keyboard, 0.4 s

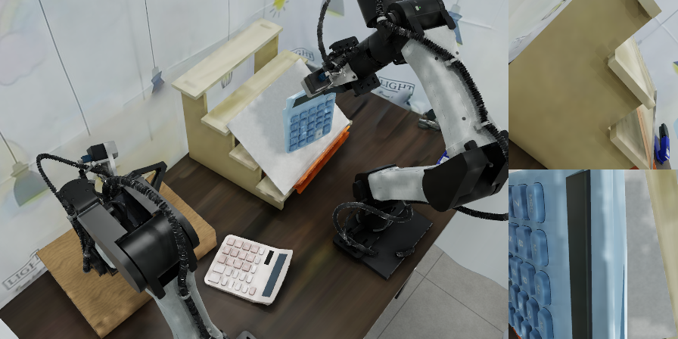R 137 598 694, -51 81 29, -46 -54 70, 18. L -190 717 588, 55 3 83, 57 -75 -35, 14. Camera 881, 0 77 63, 100 0 0

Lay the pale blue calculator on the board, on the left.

R> a17 f24 s2 k3 q8 l8 x18
